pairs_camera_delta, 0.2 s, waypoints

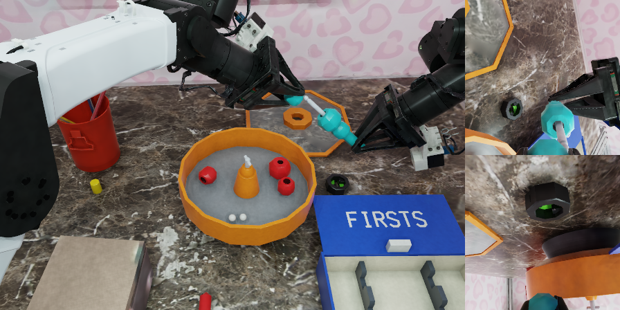R 210 -21 655, -68 51 52, -13 61 -78, 16. L 88 -94 618, 80 28 53, 60 -39 -70, 26. Camera 543, 0 -71 -70

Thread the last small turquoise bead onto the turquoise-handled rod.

R: position x=-2 y=+2 z=+2 rotation rx=-0.1 ry=+0.1 rz=-0.9 grip=-15 | L: position x=+4 y=+1 z=-3 rotation rx=+0.5 ry=+1.1 rz=+0.1 grip=-10
